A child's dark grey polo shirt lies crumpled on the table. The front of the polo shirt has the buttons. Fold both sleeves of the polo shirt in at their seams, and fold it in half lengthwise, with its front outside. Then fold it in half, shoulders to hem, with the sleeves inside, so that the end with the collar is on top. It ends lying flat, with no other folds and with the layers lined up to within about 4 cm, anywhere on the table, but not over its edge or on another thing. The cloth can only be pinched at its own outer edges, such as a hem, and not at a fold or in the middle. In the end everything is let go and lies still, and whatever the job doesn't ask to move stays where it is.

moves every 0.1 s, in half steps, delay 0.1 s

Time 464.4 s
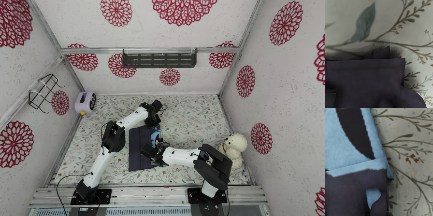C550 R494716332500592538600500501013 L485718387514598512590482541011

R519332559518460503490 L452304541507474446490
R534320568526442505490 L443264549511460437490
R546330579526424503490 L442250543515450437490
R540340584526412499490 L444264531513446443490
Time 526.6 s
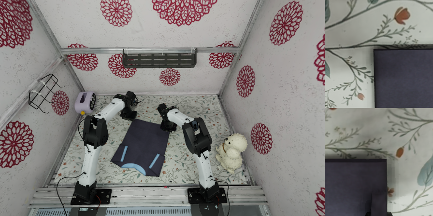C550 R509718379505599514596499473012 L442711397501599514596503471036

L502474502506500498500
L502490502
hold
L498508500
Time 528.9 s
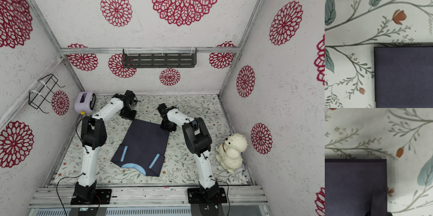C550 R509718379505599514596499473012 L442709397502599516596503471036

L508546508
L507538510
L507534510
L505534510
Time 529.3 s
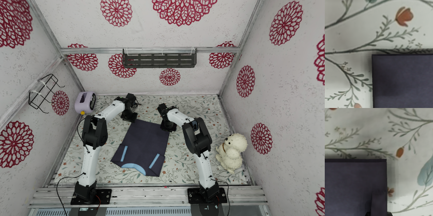C550 R509718379505599514596499473012 L443716398502599516596503471036

L506536506
L506536506
L506536506
L504534504
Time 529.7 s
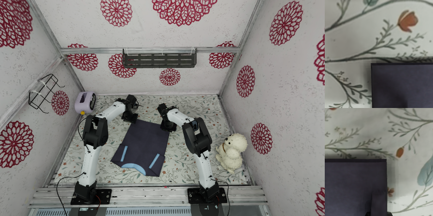C550 R509718379505599514596499473012 L443719398502599517596503471036

L504534504
L504532504500500500483
L504530504500500500483
L500528504500500502491
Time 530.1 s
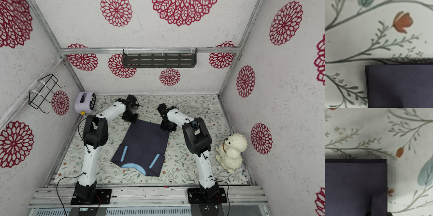C550 R509718379505599514596499473012 L444719398504599517596501471029

L500530502
L500530502
L500530502
L502528502
L502528502
L500528502
L500528502
L502526502
L502526502
L500500500500500500500
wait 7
L500494500
L500488500
L500488500
L500488500
L500488500
L500490500
L500488500
L500490500
L500490500
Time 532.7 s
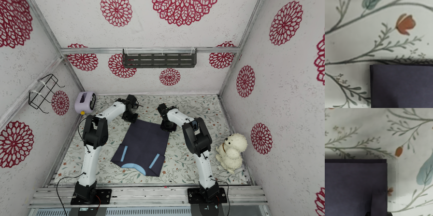C550 R509718379505599514596499473012 L443718399502598518596503471021

L500490502
L502492504
L502492504
L502496502
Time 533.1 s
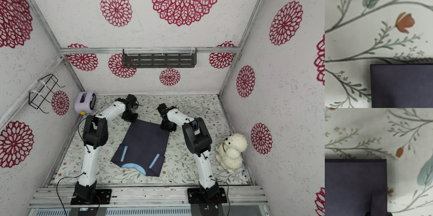C550 R509718379505599514596499473012 L443717398502598517596503471021

hold
L500498502500500500479
L500498502500500500479
L502500500500500498489
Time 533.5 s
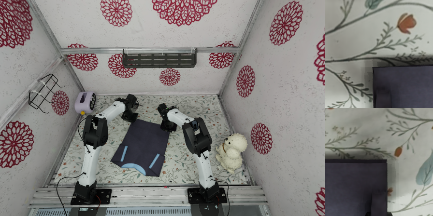C550 R509718379505599514596499473012 L443717399502598518596503471011

L502502500500500498489
L502502498500500498489
hold
hold
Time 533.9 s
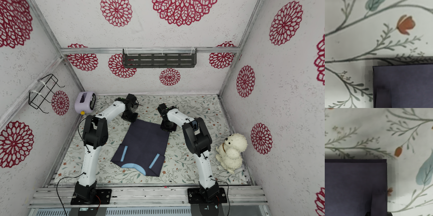C550 R509718379505599514596499473012 L443717399502598518596503471011

hold
hold
hold
hold
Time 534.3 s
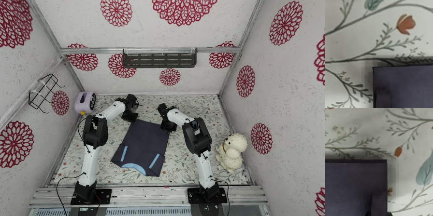C550 R509718379505599513596499473012 L443717399502598518596503471011

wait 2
L502496500
R502494502 L500492504
R504490506504500500490 L498488508
R511476513512500497490 L495472518508500496490
R517462519518500495490 L495458526514500495490
R527442527532500492490 L492442536528502492490
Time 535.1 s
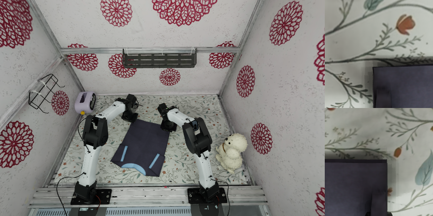C550 R509717380505599515596499473012 L443717399503598518596503471011

R535434528541500486490 L488422545541502490490
R543434526549500481490 L483414549553500489490
R542436530555502477490 L483410559563500487490
R538442532559502475490 L487420559567500486490
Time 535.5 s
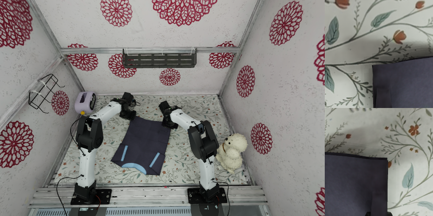C550 R512707383507594533596503473012 L442709401509594532596501472011

R530442536564502473490 L491424564569500486490
R524448533557504477490 L493428564565500487490
R522452531553504479490 L493430562561500489490
R519460527543506482490 L493436556550498493490
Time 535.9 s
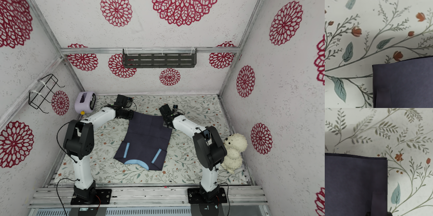C550 R515700386513582556597501475012 L442702404516583554596500472011

R517468519533506486490 L492444546542498496490
R515476515523506489490 L492452540532498500490
R516482509517506491490 L488462531524498501490
R516488505511506491490 L489466527518496503490
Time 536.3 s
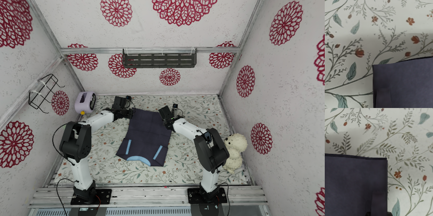C550 R516697388516573566597501475012 L442699407520574565596500471011

R514492501508504492490 L487472521514496503490
R514494499506504492490 L487474519512496503490
R514494499506504492490 L487476517510496503490
R512494499504504494490 L489482513508498502490
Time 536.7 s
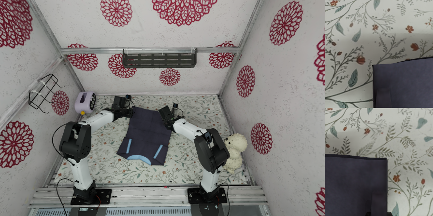C550 R516696389517572567597501474012 L442697409520571567596500471011

R508496500504502496490 L491488510506498502490
R504498500 L494492506
L496494504
L498498502
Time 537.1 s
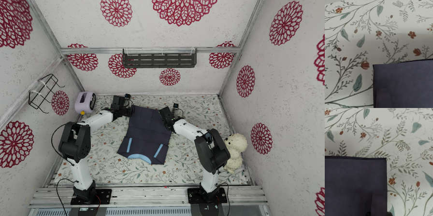C550 R518695389520570569596499473012 L441695410519569570596502471011

hold
hold
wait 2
R500508502494500502490 L502506502494500502490
R498514506488500503490 L506512506488500503490
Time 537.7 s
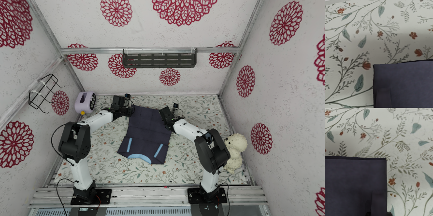C550 R518695389520569569596499473012 L441695410519569570596502472011

R495532514472500506490 L509530511473500509490
R489548521457500512490 L515560513457500512490
R493576524441500517490 L518604503437500519490
R497598510429500518490 L519632485421500522490
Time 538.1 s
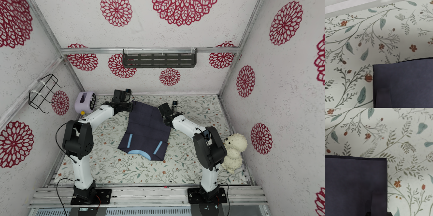C550 R516694392518573566596499474012 L442689416518570569596503472011

R494606498425498520490 L518640469419500522490
R487606489425498520490 L516636457421500520490
R483596479431498518490 L515628443433500516490
R483588475437498517490 L513618439445500513490
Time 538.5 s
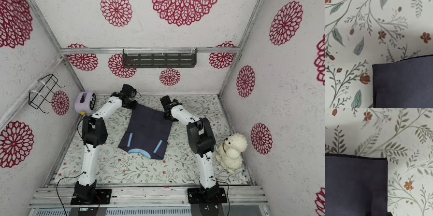C550 R515706399512591540596499473012 L445702423511587548596503472011

R488572467449500513490 L510602434455500512490
R490560469459500512490 L511584449468498508490
R494546470470500508490 L512566461476498505490
R495536476476500507490 L510556466480500503490
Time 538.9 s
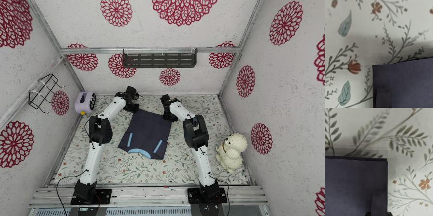C550 R513714398507597524596499473012 L446710419507593536596504471011

R497530478480502507527 L508556468480500503490
R499526482482502505527 L508556468480500503490
R499504478484502505521 L508556468480500503490
R499480476486502505500 L508556468480500503490
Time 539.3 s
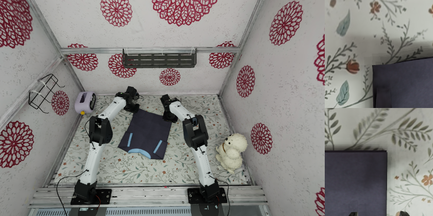C550 R513714397506598521596499474037 L446711419507593536596504471011

R499466474486502505500 L508550470482500503490
R497454474488502505500 L507536476486500501490
R497462478490502505500 L505516484492500500490
R497476478490502505500 L502502492
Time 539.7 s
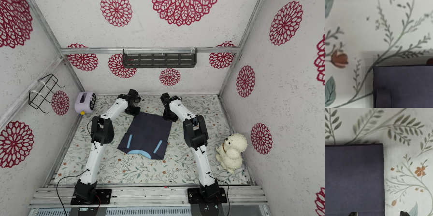C550 R513710396507598519596498474037 L447717416505596529596503471011

R497486480490502505500
R495490484492502506500
R493490488494502508500
R493490490494502508500
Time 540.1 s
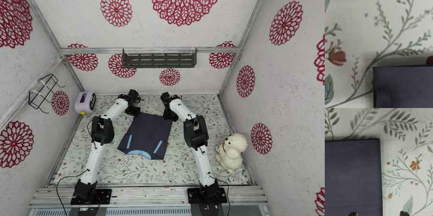C550 R514708395507598517596497474037 L447717415505596528596503472011

R494492492496502506500
R496494494
R500500496
hold
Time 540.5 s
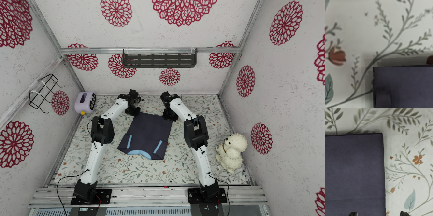C550 R513707394505599515596499473037 L447718415505596528596503472011

hold
hold
hold
hold
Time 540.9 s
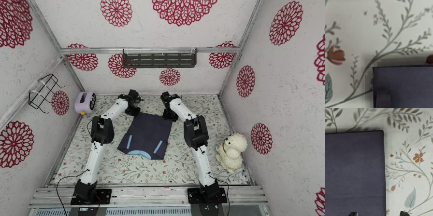C550 R512707393505599514596499473037 L447718415505596528596503472011

hold
R501518514
R499534524
R498546530
R496560532
R499574522
R499574514494498498500
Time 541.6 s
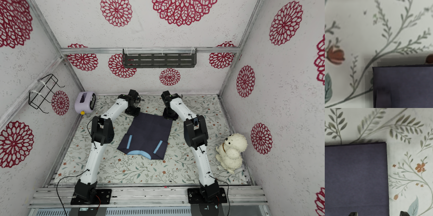C550 R513708397504598517596501472037 L447718414505596527596503472011

R499566510494498498500
R502568504494498498500
R502576500492498498500
R504580498490496495500
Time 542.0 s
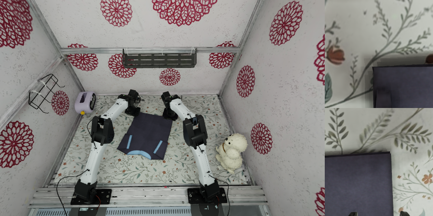C550 R512711399503598518596502472037 L447718414505596527596503472011

R502576500490496495500
R502568500492496498500
R502562496492496498500
R502558494492496498484
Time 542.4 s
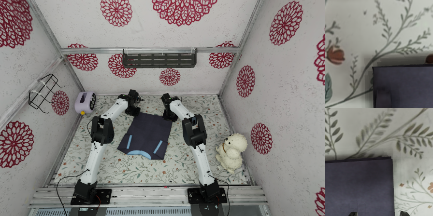C550 R512715399503598518596502472037 L447718414505596527596503472011

R502552494492496496483
R500550494492496496490
R500548496492496496500
R500548494492496496500
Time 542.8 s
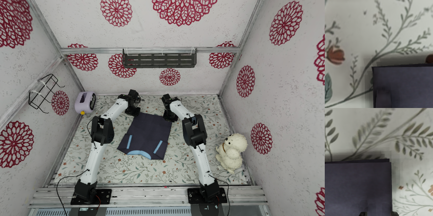C550 R513716399503598518596502471021 L447718414505596527596503472011

R500548496492496496500
R500552494492496496500
R500548494492496498500
R498534496
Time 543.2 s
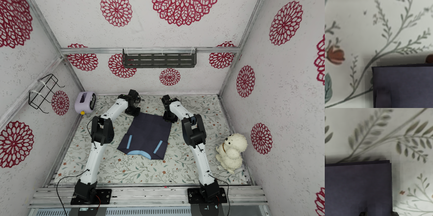C550 R513719399504599516596501472021 L447718414505596528596503472011

R498532496
R498532496
R498532496
R500500500500500500500
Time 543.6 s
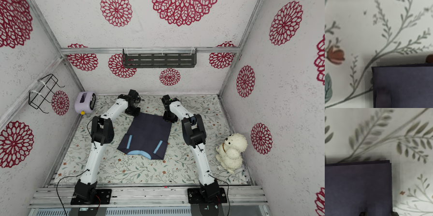C550 R513719399504599516596501473021 L447718414505596528596503472011

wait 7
R500492500
R500484500
R500484500
R500486500
R500486502
R500486502
R500486502
R500486502
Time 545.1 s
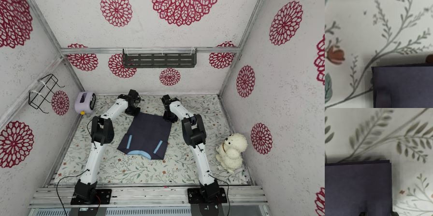C550 R513719399504599516596501473021 L447718414505596528596503472011

R498488502
R500492502
R500494502
hold
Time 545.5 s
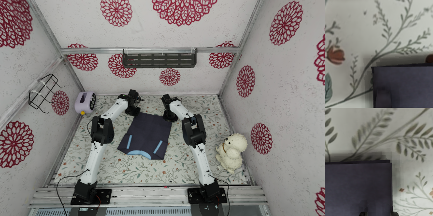C550 R513717399504599516596501473021 L447718414505596528596503472011

R500498500500500500479
R500500500500500500479
R496500502502500502489
R494500502502500502489
